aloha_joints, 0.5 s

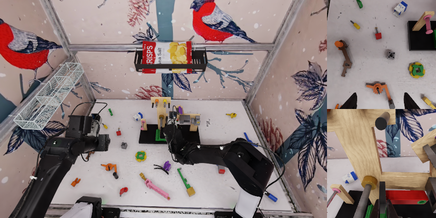R joints 50 103 56 30 37 19, 397 2 169, 95 19 -24, 16 -98 -15, 8. L joints -3 54 59 -58 -2 -4, 249 292 213, 60 -1 -80, 0 -100 1, 59. Camera -120 -6 802, 70 4 -72, 3 -100 -2
[-0.056, 0.937, 1.026, -1.010, -0.031, -0.065, 0.64, 0.866, 1.806, 0.979, 0.532, 0.643, 0.331, 0.09]

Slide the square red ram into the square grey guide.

[-0.056, 0.937, 1.026, -1.010, -0.031, -0.065, 0.64, 0.854, 1.791, 0.963, 0.540, 0.634, 0.330, 0.00]
